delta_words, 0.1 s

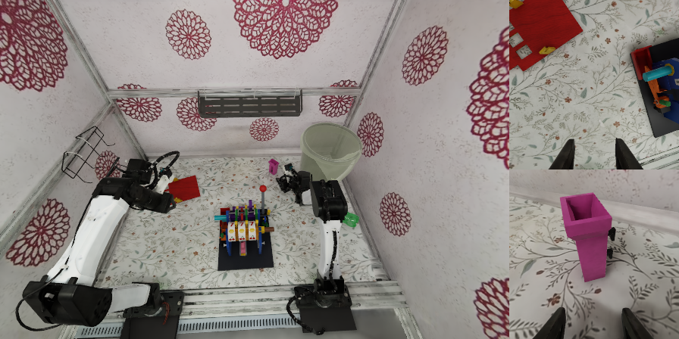R 153 858 682, -48 38 79, 86 4 51, 51. L -313 641 382, 17 92 35, 96 -8 -26, 34. Camera 884, 0 76 65, 100 0 0

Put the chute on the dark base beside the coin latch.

R left 4 up 22 away 10 tipaway 5 ccw 2 open 1 L left 26 down 9 near 12 tipnear 3 ccw 9 tipleft 2 close 1
